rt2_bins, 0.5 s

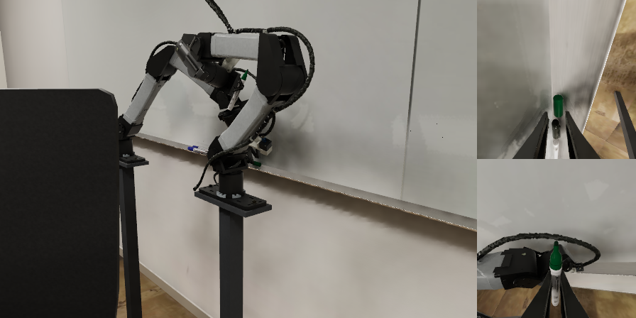R 155 -156 278, 93 23 -28, 13 -94 -32, 13. L 289 -76 28, 53 -1 -85, -85 -3 -53, 26. Camera -624 -1083 330, 63 75 -22, 77 -64 0

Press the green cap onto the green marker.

0 128 128 128 128 128 128 255 130 125 119 130 130 128 185
